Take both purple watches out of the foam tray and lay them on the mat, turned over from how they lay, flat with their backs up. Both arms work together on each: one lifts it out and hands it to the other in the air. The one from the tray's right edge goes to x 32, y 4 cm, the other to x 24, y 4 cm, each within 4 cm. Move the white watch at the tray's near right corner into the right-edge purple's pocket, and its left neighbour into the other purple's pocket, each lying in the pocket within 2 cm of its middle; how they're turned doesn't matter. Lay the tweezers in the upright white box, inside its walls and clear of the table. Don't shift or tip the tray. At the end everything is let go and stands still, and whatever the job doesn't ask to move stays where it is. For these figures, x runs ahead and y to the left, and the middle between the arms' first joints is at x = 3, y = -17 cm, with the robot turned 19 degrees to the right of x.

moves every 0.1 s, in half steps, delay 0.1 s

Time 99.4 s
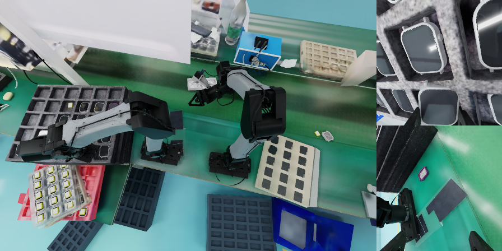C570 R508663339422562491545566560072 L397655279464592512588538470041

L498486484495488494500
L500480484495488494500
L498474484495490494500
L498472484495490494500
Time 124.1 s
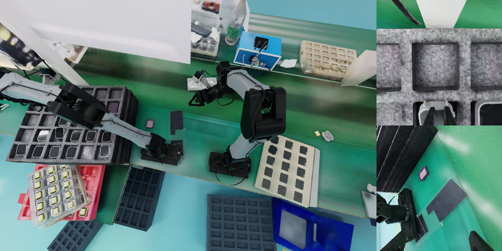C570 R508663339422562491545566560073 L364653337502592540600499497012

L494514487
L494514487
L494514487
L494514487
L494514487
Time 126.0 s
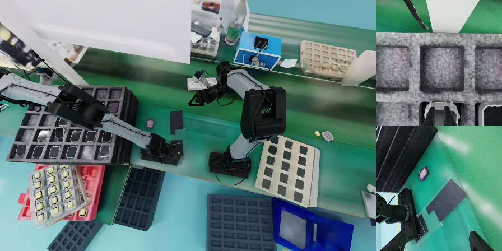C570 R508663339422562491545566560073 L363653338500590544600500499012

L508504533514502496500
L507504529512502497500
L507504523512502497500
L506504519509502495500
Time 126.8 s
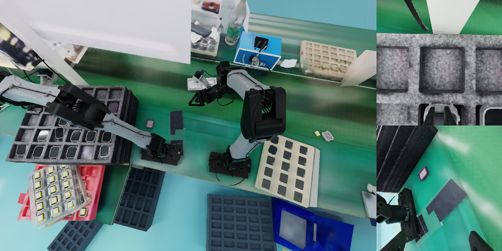C570 R508663339422562491545566560073 L363653338499589546600501500012

L510488517507504495500
L509488507507504495500
L506490499508504497500
L505492493508504497500
L504498498508502497500
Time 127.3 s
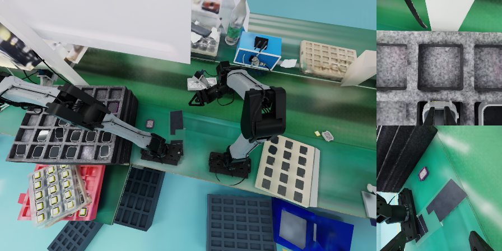C570 R508663339422562491545566560073 L363653336500589546600500499012

L507504507508504497500
L510506515510504497500
L506504517510504499500
L506506519508504499500
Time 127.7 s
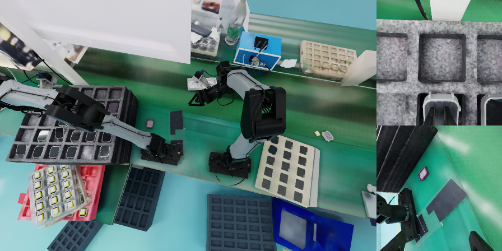C570 R508663339422562491545566560073 L363654334500589546600500500012

L507506523506504499500
L507506523506504497500
L507506521504504498500
L506506517504504496500
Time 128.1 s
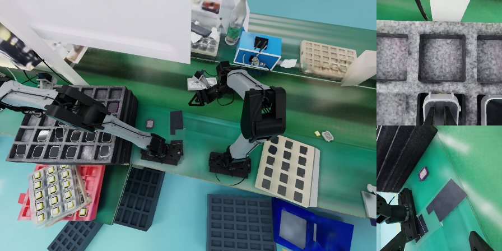C570 R508663339422562491545566560073 L363654334500588547600500500012

L506506517504504496500
L506506517504504496500
L504504518504504498500
L504504518504504498500
L504506518504504498500
L503490512504504498500
L505474506504504498500
L504474516504504498500
L505476528506504497500
L508488537506502497500
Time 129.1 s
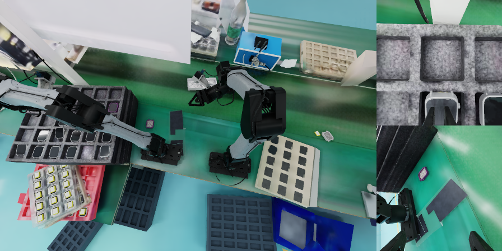C570 R508663339422562491545566560073 L362652334499588547600501499012

L509496541504502496500
L508496547504502496500
L506496548506502495500
L503496544506500497500
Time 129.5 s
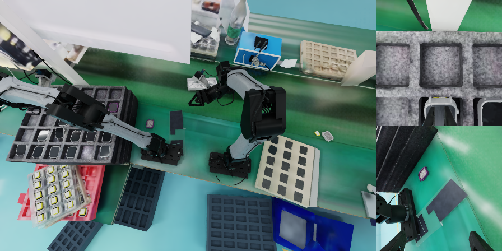C570 R508663339422562491545566560073 L363652337500588547600501498012

L502496536
L502498534
L501500530
L503504526
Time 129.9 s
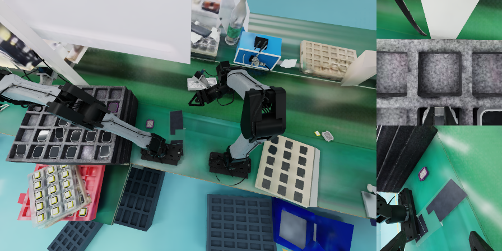C570 R508663339422562491545566560073 L363652339501588547600500499012

L505506524
L505508522
L505502522
L505502522
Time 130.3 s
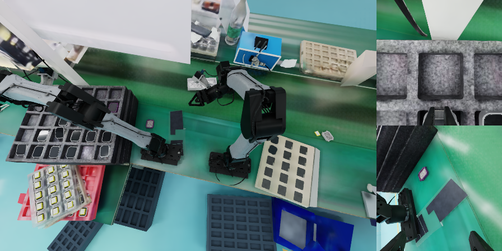C570 R508663339422562491545566560073 L363653339501588547600500499012

L505502522
L505502522
L505502522
L505502522
L505502522
L505502522
L504502516
L505500509
L504500504
L504500504
L506500503
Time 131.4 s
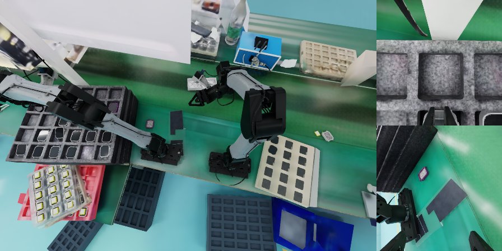C570 R508663339422562491545566560073 L363653339500588548600500499012

L506500499
L506500497
L506498495
L506498499
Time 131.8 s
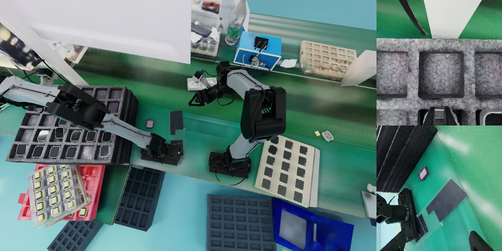C570 R508663339422562491545566560073 L363654339501588548600500499012

L505490506
L505488509
L503486512
L503486512
L503486512
L503486510
L503486510
L503486510
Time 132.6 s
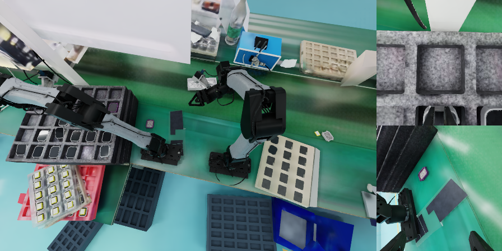C570 R508663339422562491545566560073 L363655337501588548600499499012

L501488508
L500490504
L500494502
L500496500
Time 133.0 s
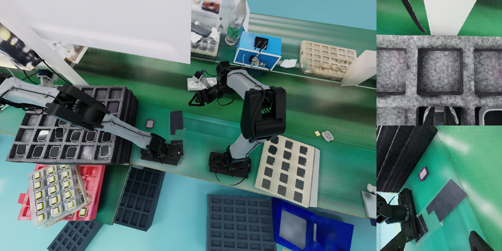C570 R508663339422562491545566560073 L363654338501587549600499499012

hold
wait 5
L500490500
L500484500
L500472500
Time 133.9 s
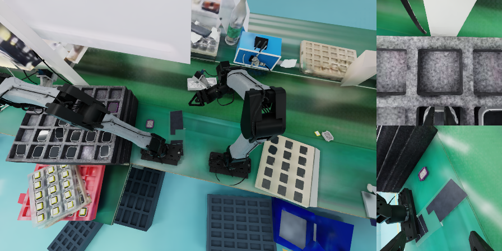C570 R508663339422562491545566560073 L363653338501587549600499499012

L504466498
L525474493495500494500
L549490488491500491500
L576512481487500489500
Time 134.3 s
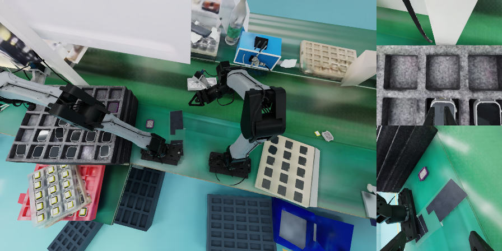C570 R508663339422562491545566560073 L363645338498586550600503499012

L590514478485500492500
L584512478486500500500
L574514479486498504523
L570522478484496504523
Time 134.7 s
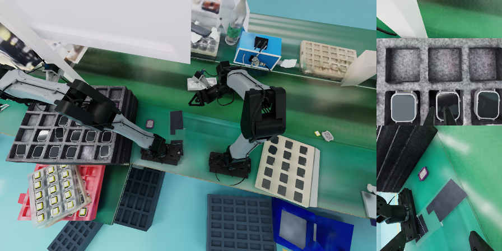C570 R508663339422562491545566560073 L379644335503589546600498497017

L568528476482496502513
L570528476482496500500
L572526476482494500500
L572528476482494500500
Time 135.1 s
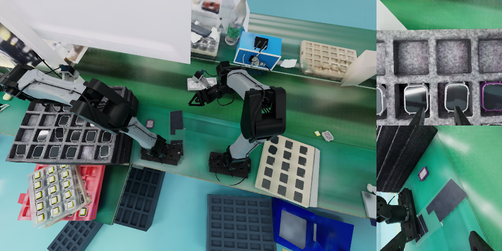C570 R508663339422562491545566560073 L393644332503591542600499496034

L574526475482494500500
L567526474482494500500
L560528475484492498500
L544528479486492498500
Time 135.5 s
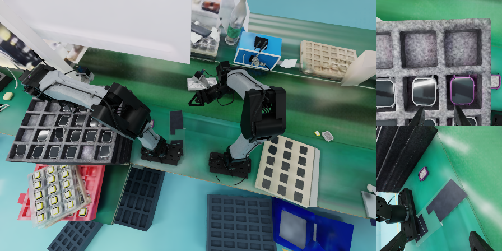C570 R508663339422562491545566560073 L406645330502593537600500495034

L534532482486492498500
L524536485488494497500
L520536486488494497500
L515532486488494497500
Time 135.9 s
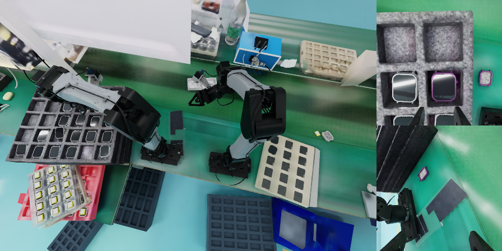C570 R508663339422562491545566560073 L413646328501594534600500495034

L507534489490494497500
L501536492492494497500
L497540492492494497500
L495536494492494499500
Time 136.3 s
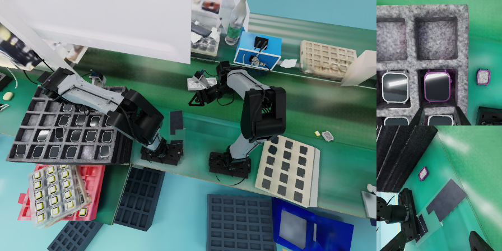C570 R508663339422562491545566560073 L415648327502594533600500496034

L493532495492494499500
L495532494494494499500
L495528493494496499500
L497526492494496499500
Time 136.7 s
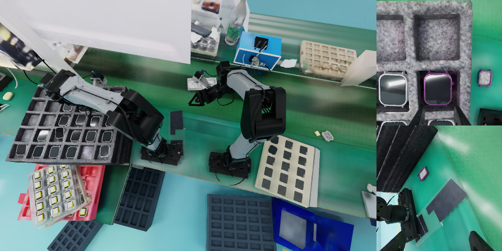C570 R508663339422562491545566560073 L415650327501595532600500496034

L495522493494496499500
L497522492494496499500
L497522492492496497500
L497522492492496497500
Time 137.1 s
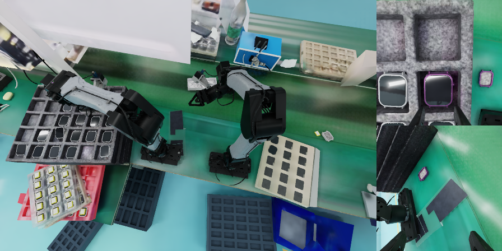C570 R508663339422562491545566560073 L415650327501595533600500496034

L497518492494496497500
L498516496496496496500
L498512498
L498508500
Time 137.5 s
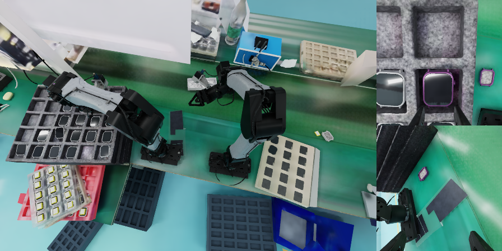C570 R508663339422562491545566560073 L415652326501595530600500498034

L500504500
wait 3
L502504504
L501508510
L501508510
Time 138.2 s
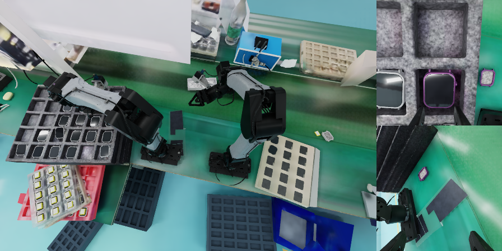C570 R508663339422562491545566560073 L415653326502595530600499499034

L499510508
L498514504
L498512502
L498506502
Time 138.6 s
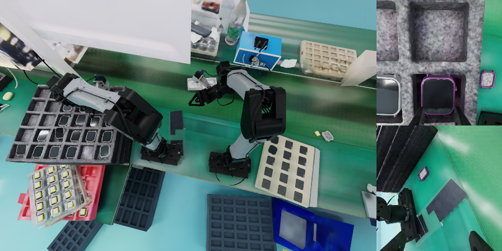C570 R508663339422562491545566560073 L415655327502596530600498499034

L496500502
hold
hold
hold
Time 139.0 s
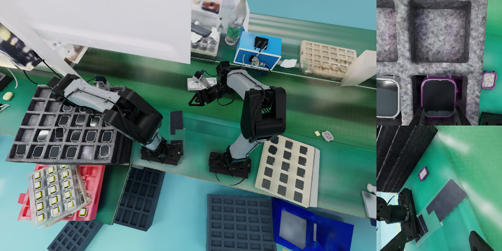C570 R508663339422562491545566560073 L415656327502595530600498499034

hold
L500500502500502502509
L500502502500502502509
hold
hold
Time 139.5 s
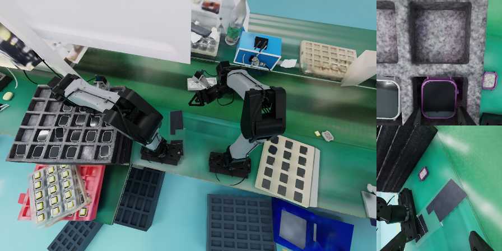C570 R508663339422562491545566560073 L415656328502595530600499498043

L500502500
L500504500
L500510498
L500510500
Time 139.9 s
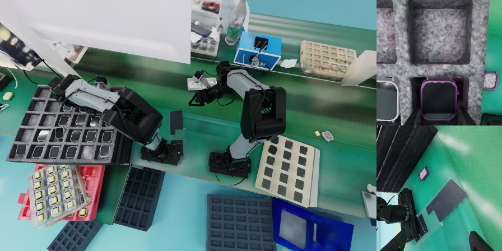C570 R508663339422562491545566560073 L415657328502595530600499498043

L500510500
L498506500
hold
hold
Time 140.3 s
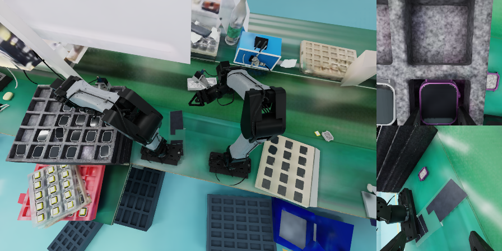C570 R508663339422562491545566560073 L415658327502595530600499498043

hold
hold
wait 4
L498502500500500500495
L498502500500500500495
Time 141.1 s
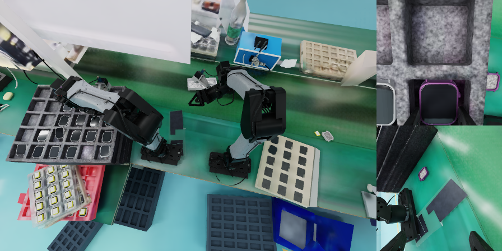C570 R508663339422562491545566560073 L415658328501595530600499498042

L500502500498500500492
L500502500498500500495
L500502500498500500495
L500500500500500500506
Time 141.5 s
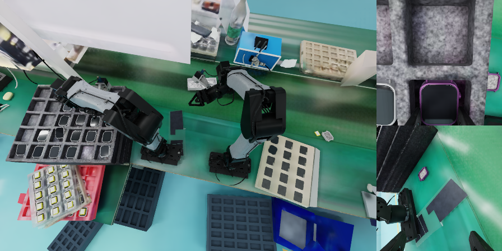C570 R508663339422562491545566560073 L415658328501595530600499498041

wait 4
L500502500498498498500
hold
hold
L500496500
L500490500
R500498504496504502500 L500474500
R501496508492508503500 L500458500
R502492516481514506500 L498442500
R501488524469522510500 L500432500
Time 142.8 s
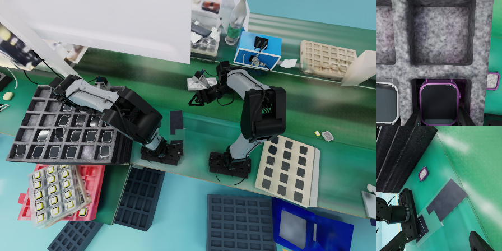C570 R508663340422561490546567558073 L414657328501596529600499498041

R502484534459528513500 L513430505503500494500
R502480536455530515500 L529434507505502487500
R502478532453530515500 L558440515509506475500
R499476528453530515500 L584444527514508466500
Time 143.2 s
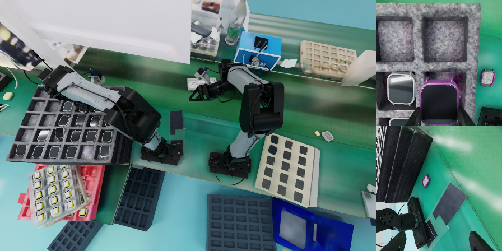C570 R508662344418557491549577541073 L414648328500596529600500498041

R499478522461524515500 L584452529516508464500
R499480522461524515500 L591464536518508462500
R501480524461524515500 L595472539519506458500
R501482524465522512500 L589476540520504461500
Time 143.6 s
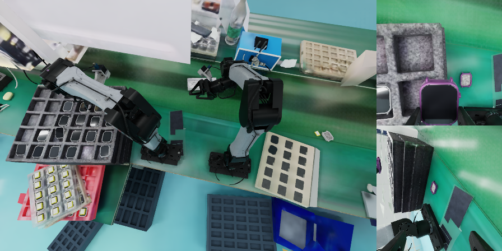C570 R509660348414551491548585520073 L424644332514593534599488491041

R501482526465524512500 L593486540521504457500
R501482526463524512500 L597492541521504455500
R501484526465524512500 L595492539521504459500
R502484532465524514500 L594486544524504461500
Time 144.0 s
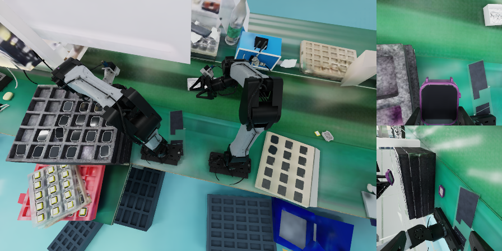C570 R509658350412546493546589501073 L436646338532587538595471485041

R502484534465524514500 L592484548526502461500
R502484534469522514500 L584482547524502463500
R502482536469524514500 L584484549524502461500
R502482536467524514500 L584484551526502461500
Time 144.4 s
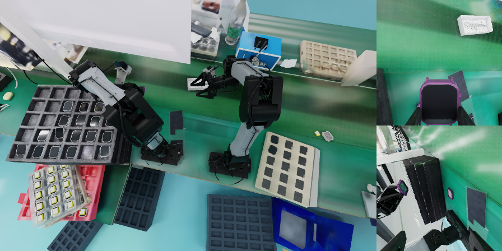C570 R509657353409541495542589481073 L449649343548578541588457479041

R502482536469522514500 L580482547524502463500
R502482538469524514500 L580480549526502461500
R503482540467524514500 L578478551527502459500
R504484536471522511500 L574478548526500461500
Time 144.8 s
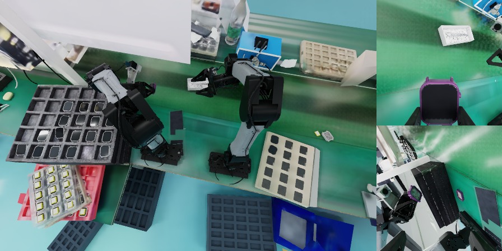C570 R510655356407537499535586463073 L461652349561566544579446472041

R504484536469522512500 L576476550525502459500
R504484536467524512500 L577472554527502459500
R504484534471522513500 L572472552528502461500
R506484532469524514500 L572472552527502459500
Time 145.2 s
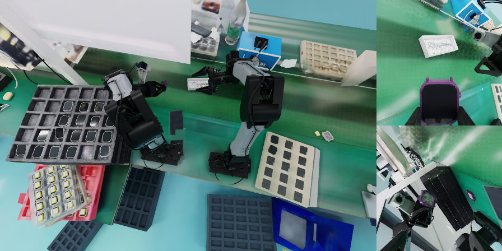C570 R510654361406534504527580447073 L473655355572553545569436466041

R505484530469524514500 L571468556529504456500
R505480528471522511500 L567464555527506459500
R505472528477520511500 L559460554528506463500
R505470526483518510500 L548456553528506467500
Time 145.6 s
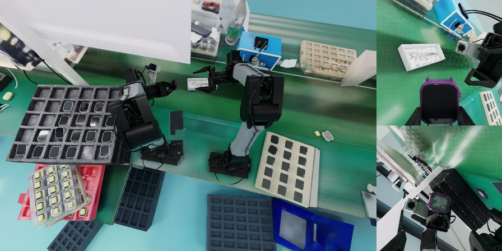C570 R510654364405531508517570430073 L485659360580537547556427461041

R506474519485516510500 L544460547525506469500
R506476515489514509500 L537460540523506473500
R506478515493510507500 L530456535522506477500
R503478512497508506500 L521454526522506483500
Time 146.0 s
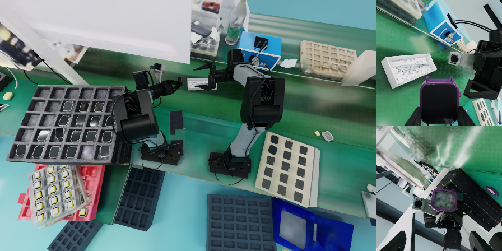C570 R510653366405529512509562422073 L492660365584524548547423457041

R503478510498506504500 L519456522521506488500
R503480510500506504500 L518462516519508490500
R505480507500506504500 L519470512517508490500
R505482507502506504500 L519474510515508490500
